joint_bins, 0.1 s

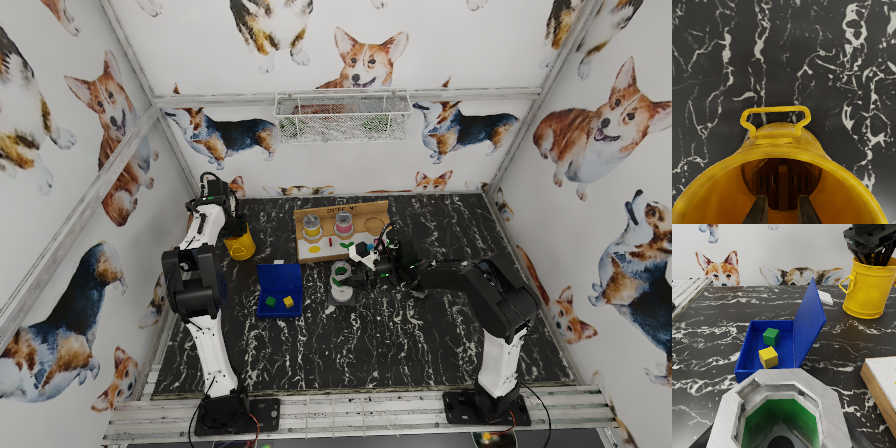R joints 32 111 57 28 -61 -24, 325 38 125, -3 98 -21, 100 3 1, 54. L joints 7 124 106 -48 1 0, 511 382 94, 40 6 -91, 15 -99 0, 19. Camera -119 58 878, 64 -1 -77, -3 -100 -1

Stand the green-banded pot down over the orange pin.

128 131 127 133 128 128 120 128 128 137 114 128 128 50
